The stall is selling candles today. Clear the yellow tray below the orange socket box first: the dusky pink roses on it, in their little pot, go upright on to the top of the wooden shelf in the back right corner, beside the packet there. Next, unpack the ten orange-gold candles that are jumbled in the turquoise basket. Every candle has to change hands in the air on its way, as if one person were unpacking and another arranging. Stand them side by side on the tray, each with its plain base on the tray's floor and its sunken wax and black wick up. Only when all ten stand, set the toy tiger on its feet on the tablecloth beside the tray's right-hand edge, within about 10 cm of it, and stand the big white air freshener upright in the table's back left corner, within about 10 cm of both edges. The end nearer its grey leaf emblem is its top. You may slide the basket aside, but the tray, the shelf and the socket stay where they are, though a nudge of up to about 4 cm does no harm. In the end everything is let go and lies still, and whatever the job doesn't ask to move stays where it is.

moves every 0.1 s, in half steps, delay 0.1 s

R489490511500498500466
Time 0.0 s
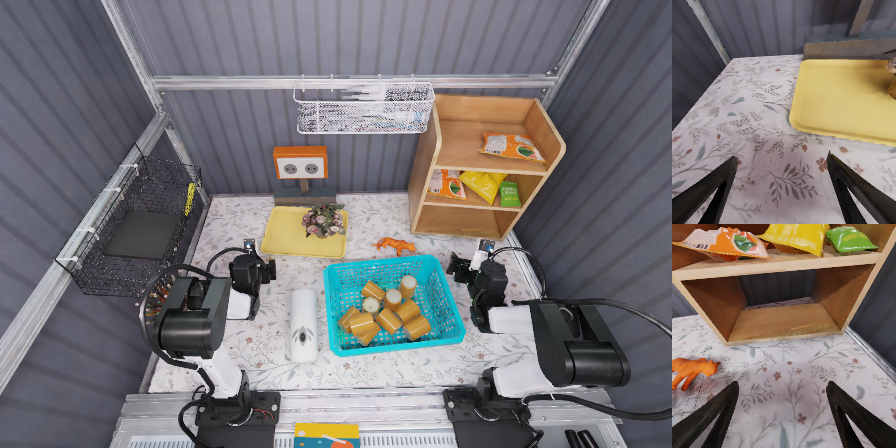C551 R599696374518535592597506479091 L432707382486548587599509511090

R478480524500496500466
R450452546500492500482
R433422567503490500500
R417404569504490499500
R414402559502492499500
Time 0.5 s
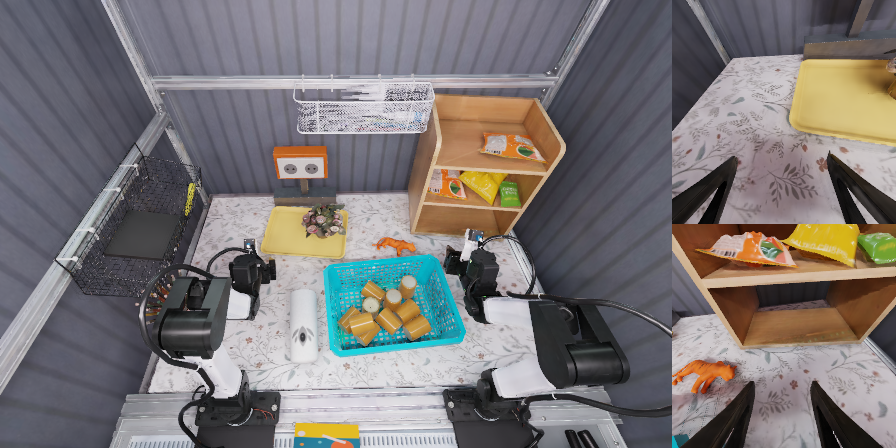C551 R590691381511536593599506486057 L432707382486548587599509511090

R421424541499494498500
R428442531497496500500
R434456523497498500500
R458472518
R452480520499500498500
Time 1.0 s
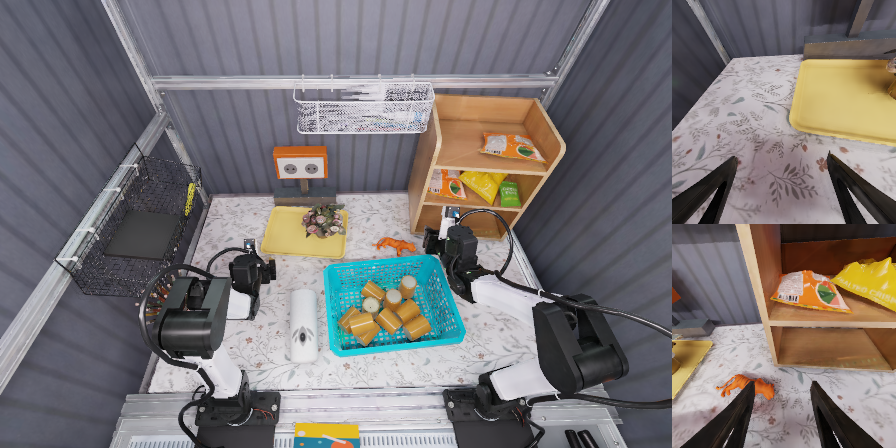C551 R572678389503535594600505495057 L432707382486548587599509511090

R443488521499500498500
R424484526500496497500
R444478523
R448476520506500501500
R441480518504500502500
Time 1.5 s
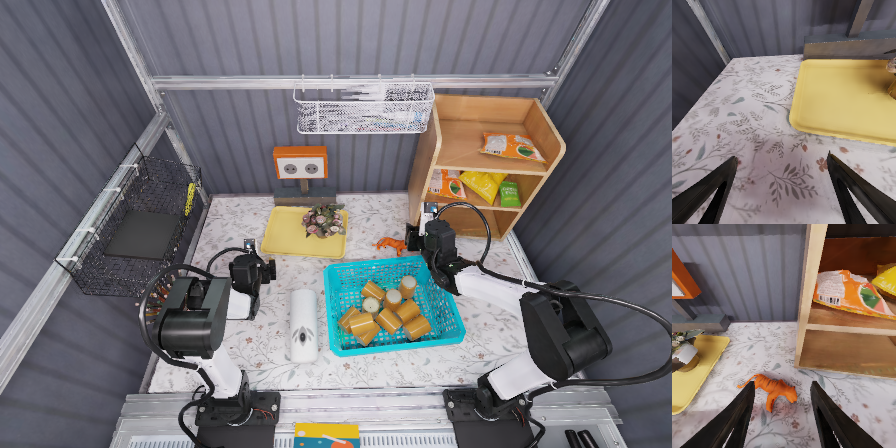C551 R560678392498538593600503501057 L432707382486548587599509511090

R419480520504496502500
R439480517
R444480513506500501500
R440482511506500501500
R417482511506498501500
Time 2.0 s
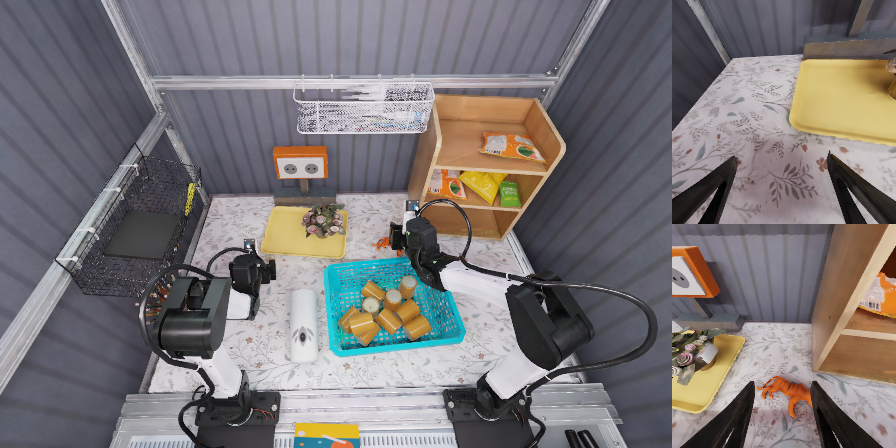C551 R547678394494538592600503506057 L432707382486548587599509511090

R436482509
R441482505504500502500
R440484504504500502500
R421484503506498501500
R436486502
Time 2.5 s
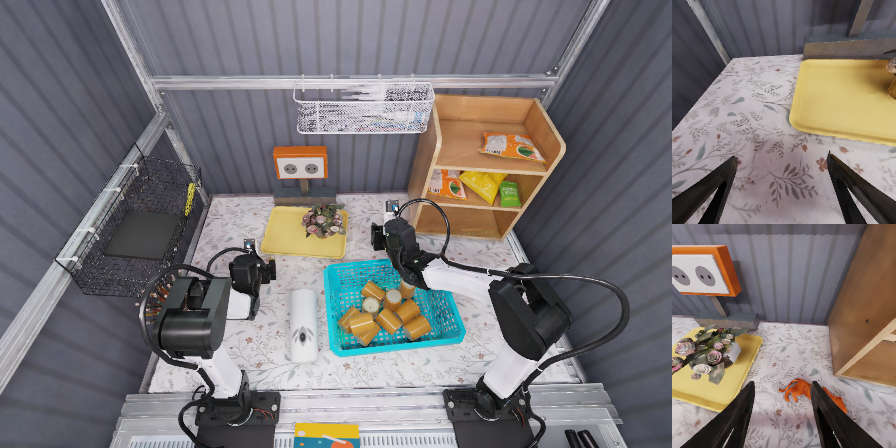C551 R532678394489537592599502511057 L432707382486548587599509511090

R439488497503500500500
R439488497504500502500
R425486495506500501500
R437488493
R439490489504500502500
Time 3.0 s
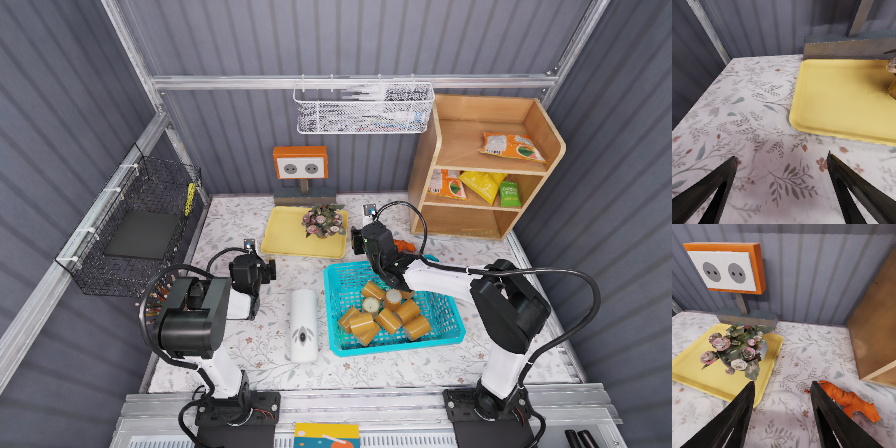C551 R517679392483537591598501518057 L432707382486548587599509511090

R440490488504500502500
R426490486504500502500
R440490488
R440494488504500502500
R443496491506502501500
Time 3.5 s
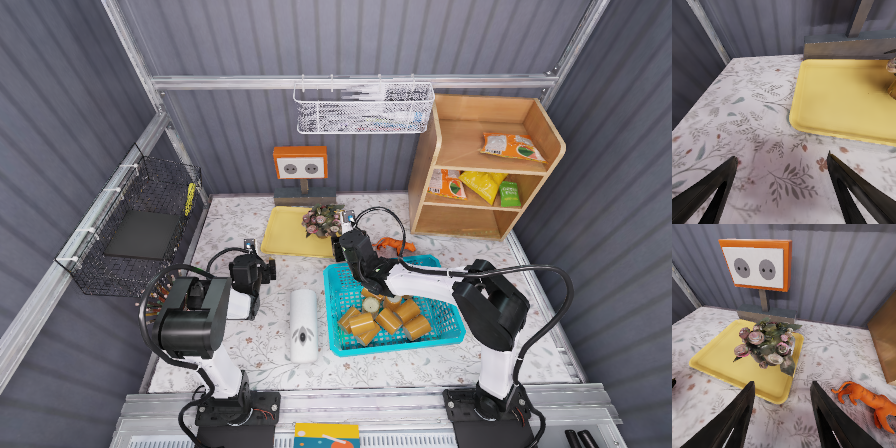C551 R503680387478536591597501523057 L432707382486548587599509511090

R435496492506500501500
R441494490
R461494508
R477494526505506504500
R484496535505506504500
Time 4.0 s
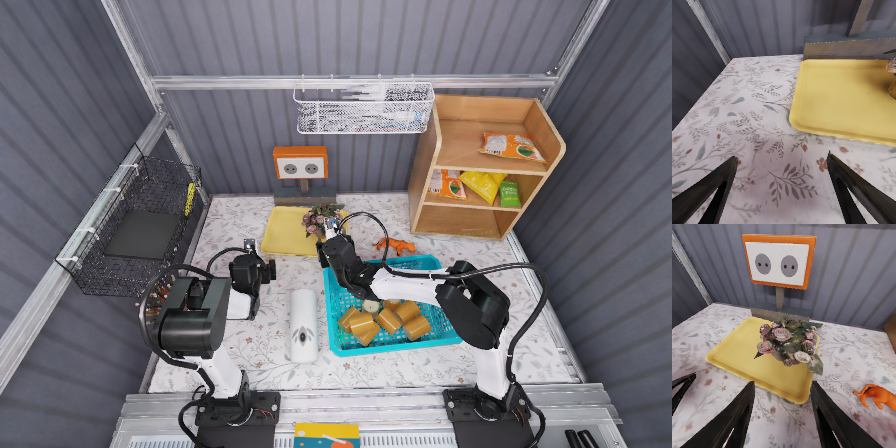C551 R493682385475536590596500527057 L432707382486548587599509511090

R486498531504504502500
R489494531504504502500
R492486532505504504500
R495486532505504504500
R496490531
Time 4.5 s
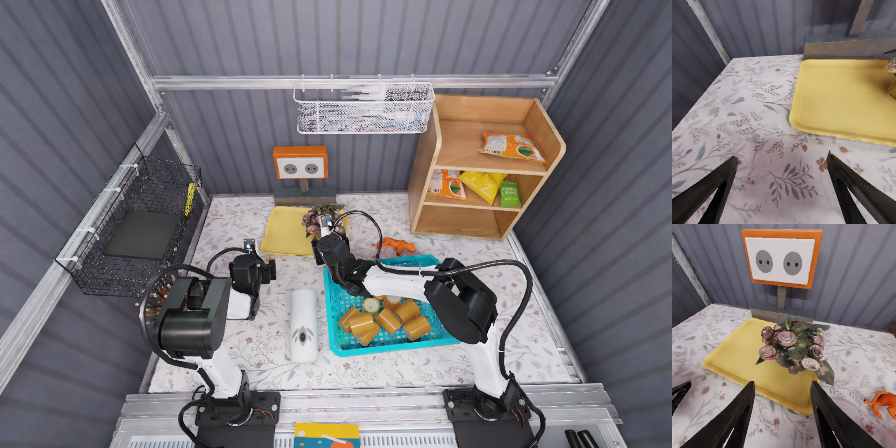C551 R490685389476536590597500526057 L432707382486548587599509511090

R495492529
R494490525
R495488519
R495484514
R495484514
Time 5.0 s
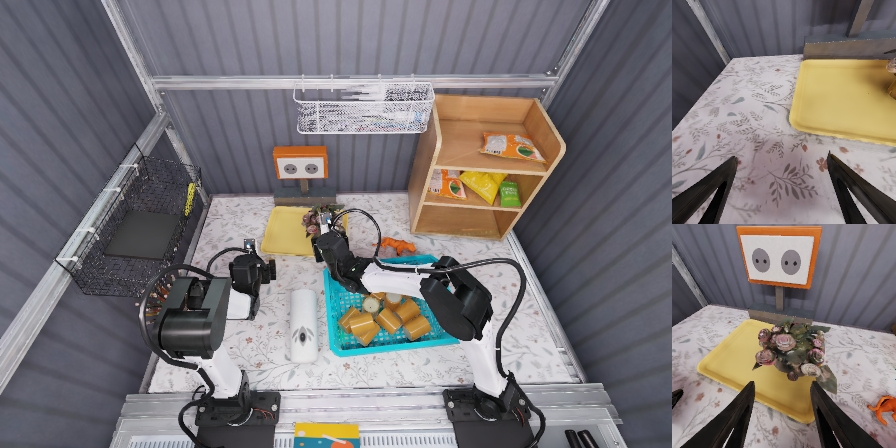C551 R490686392477536591597500525057 L432707382486548587599509511090

R495484514
R497484512
R497484512
R497484512
R497484512
R497484512
R497488512
R499494508
hold
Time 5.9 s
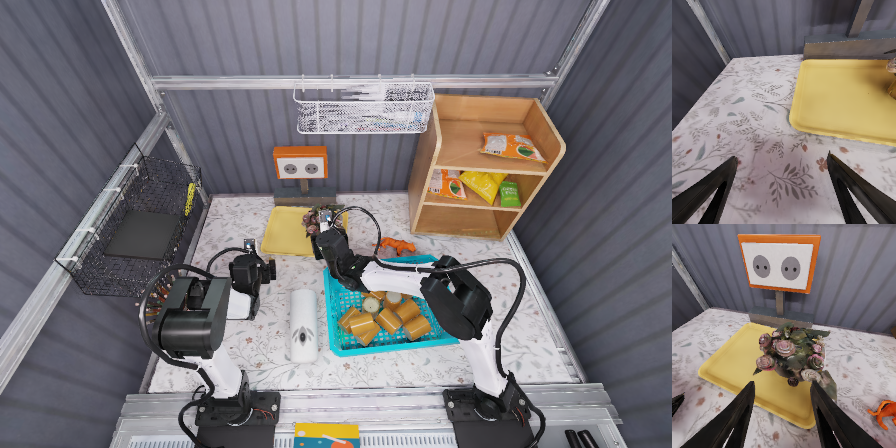C551 R489684393477534591597500525057 L432707382486548587599509511090

hold
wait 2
R495502514501502502500
R495504526501506502500
R493510546501510502500
R495516559500512500500
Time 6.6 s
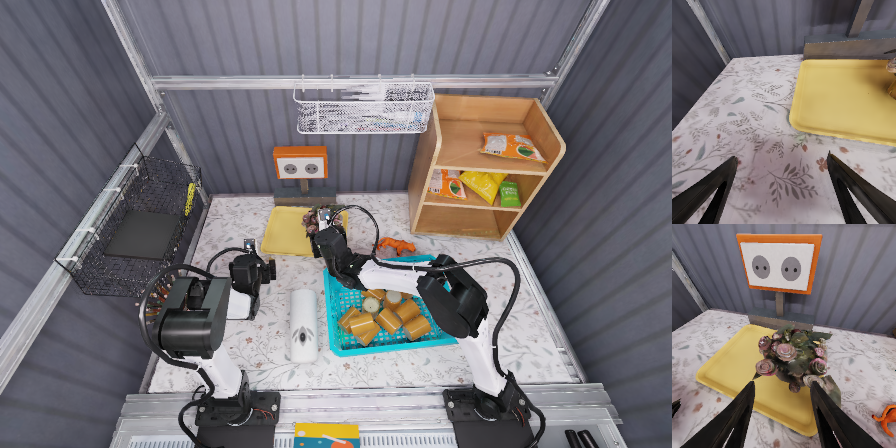C551 R488684396477533591597501524057 L432707382486548587599509511090

R499522561497512500500
R505526555496512498500
R506526541495508496500
R505522532496506495500
R503518523498504497500
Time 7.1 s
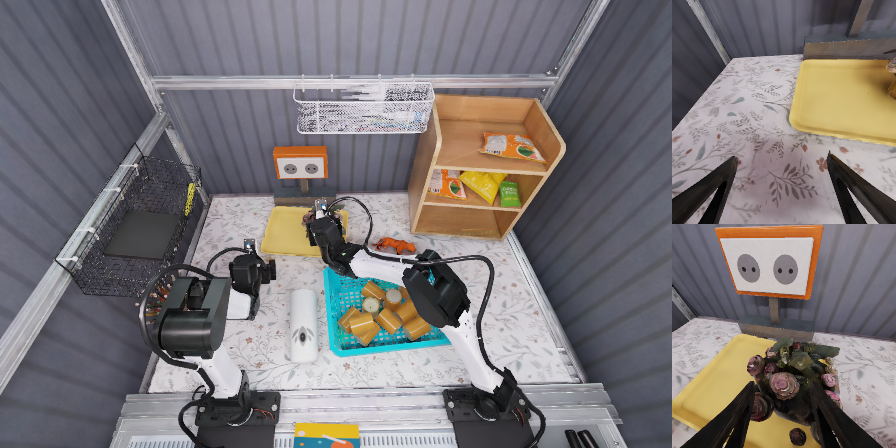C551 R486687408481532593598502519057 L432707382486548587599509511090

R500516520
R502516509
R502516503495500496500
R503518498494500495500
R503518498494500495500
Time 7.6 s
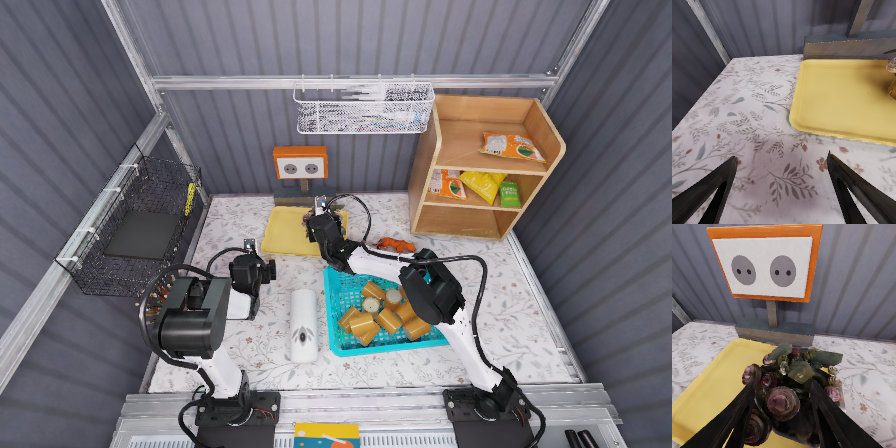C551 R486687411482531593598502518057 L432707382486548587599509511090

R503516498495500496460
R503516498495500496460
R503518498495500496463
R502518496495500496476
R502518496495500496476
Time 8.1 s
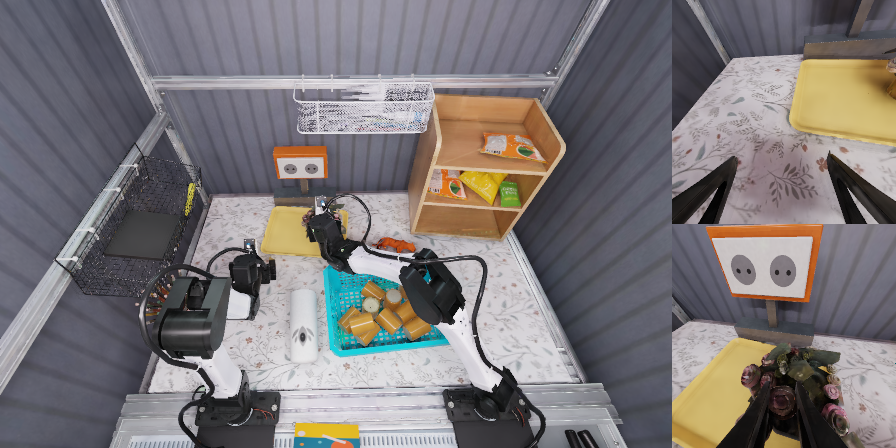C551 R486687411482531593598502518025 L432707382486548587599509511090

R502518496495500496476
R503518498495500496490
R503518498495500496490
R503504498495500496490
R503490498495500496490
R506466495
R508444494
R519416488500504500490 L508498504498504501500
R528392481504506502490 L516494508496510501500
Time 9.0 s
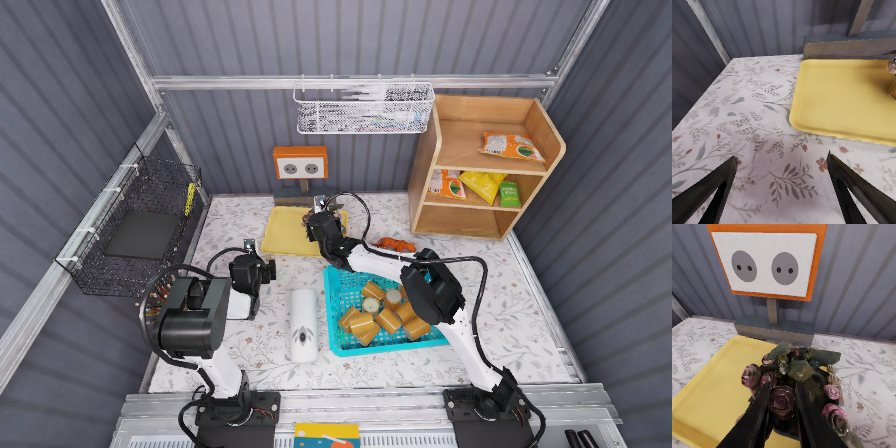C551 R486687411483535592598500519025 L432707382486548587599509511090

R534376479507508502490 L517492509496512501500
R542354472512510506490 L529482515496518501500
R535360480516510511490 L527478515500516503500
R543352477519512511490 L533472517500520503500
R548350473519512511490 L539468518498524504500
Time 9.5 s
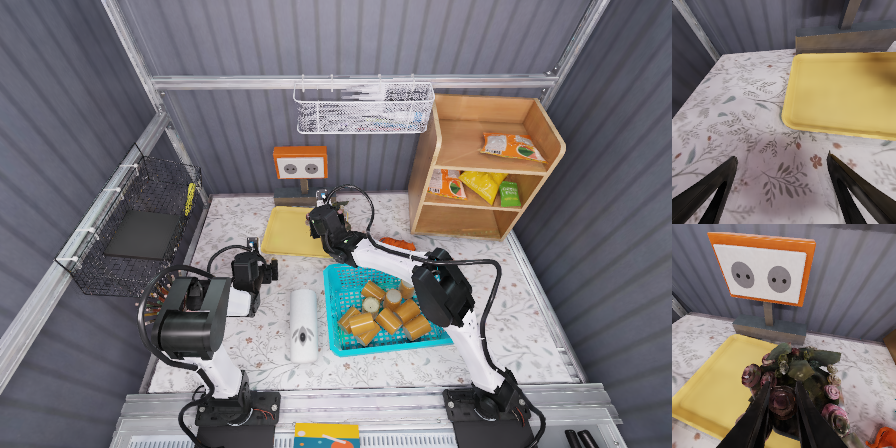C551 R489679408485538591598497518025 L434708382491552585599509505090

R543374474517512509490 L533470517500520503500
R548366470517512509490 L538466516500524503500
R553360467520514510490 L540468512497526502500
R562354459519514508490 L547464512497530502500
R553368467519512508490 L539464511500524503500
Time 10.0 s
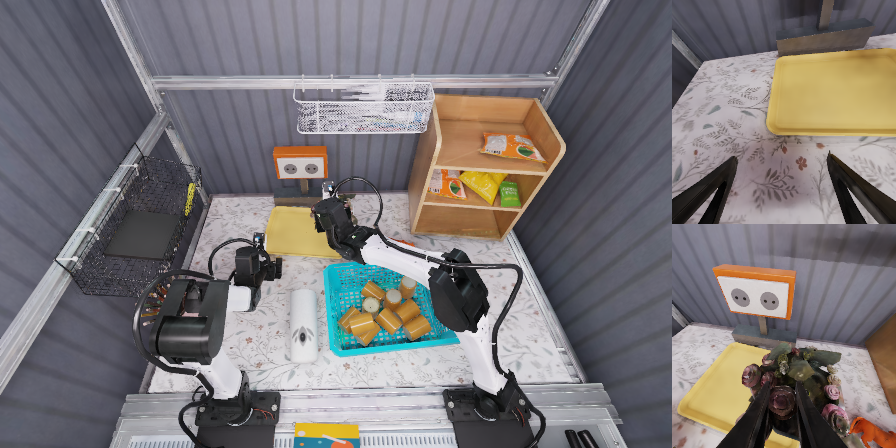C551 R495668405488535593599496514025 L440705384501554584599510493090

R540386477517510509490 L528472506501516502500
R544390471517512509490 L528474504498518501500
R553390461516512508490 L538466506498524501500
R567374453518514507490 L547452509498530501500
R558374460519512508490 L539456508501524502500
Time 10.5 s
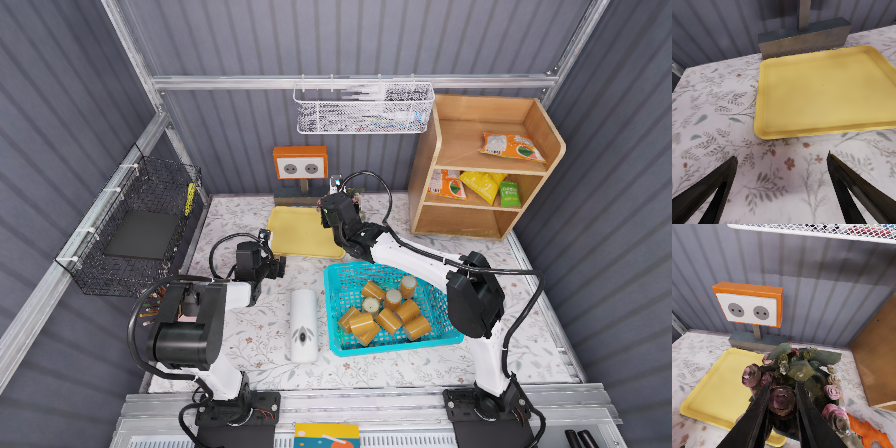C551 R500659402491533594599495511025 L444703385509557582598510482090

R544386471519510511490 L528468504501516502500
R549394465519512511490 L529474498498518501500
R558398457516512508490 L539466498498524501500
R571384445518514507490 L546450500500530500500
R560384453517512509490 L540450502503524500500
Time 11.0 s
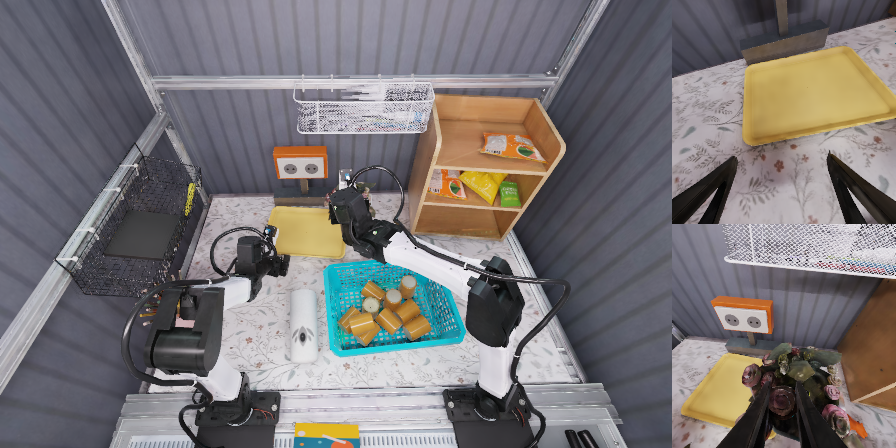C551 R507650398494530595600495508025 L449700385517559579595509472090

R565378450520514510490 L540452497503526500500
R568388444517512509490 L543456490500528500500
R576396438518514507490 L549452488500532500500
R562412447515512506490 L539454492502524499500
R564410445516512508490 L541452488502526499500
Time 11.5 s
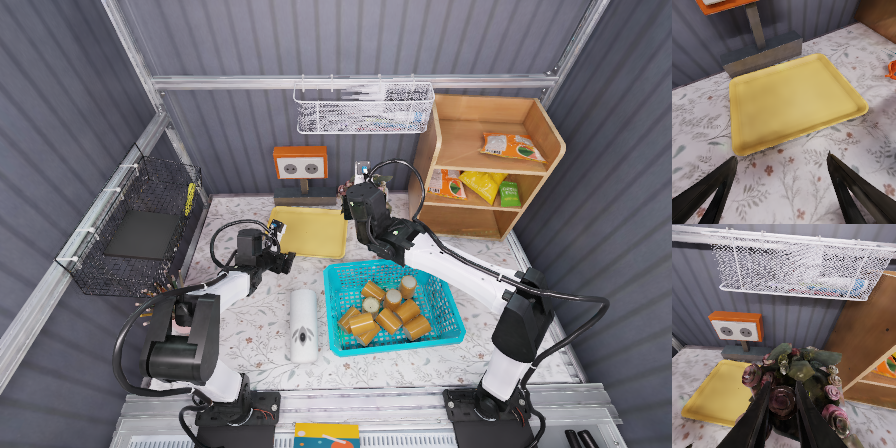C551 R516637391498525597600496503025 L455694384528560575591509459090

R566412441515512506490 L542452482499528498500
R577414433515512506490 L548444480499532498500
R563420444515512506490 L539448485503526498500
R569418442516512508490 L540448479503526498500
R572424439515512506490 L541452471500528497500
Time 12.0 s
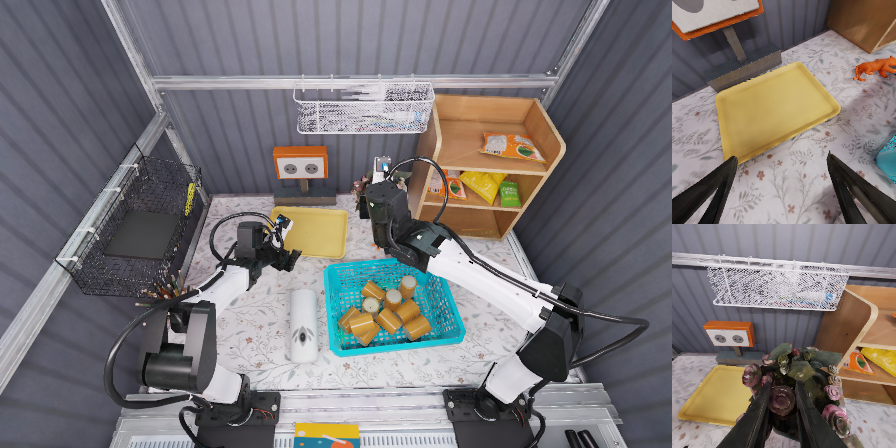C551 R525629385502522598600497499025 L461689383537561570585508448090

R580428430512512506490 L547442469500532497500
R566436441512512506490 L538446478503526498500
R569434442513512507490 L539444472502528496500
R573442441512512506490 L539446465501528494500
R584446435511512504490 L545438460501532494500
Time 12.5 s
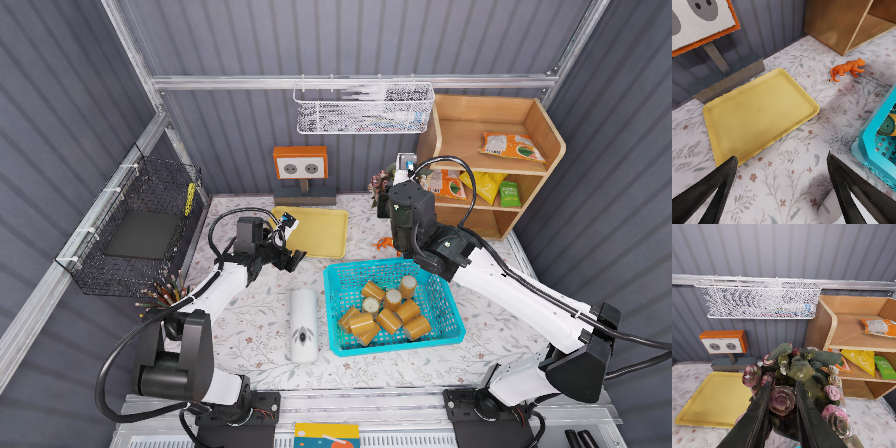C551 R535619377507517598600498494025 L466683378547561563577506437090

R569450446511510504490 L537446466502526496500
R577442453512510506490 L539444462504528495500
R582444459511510504490 L538444455501530494500
R592446459510510503490 L542436450499532493500
R574456465510508503490 L535442460502526493500
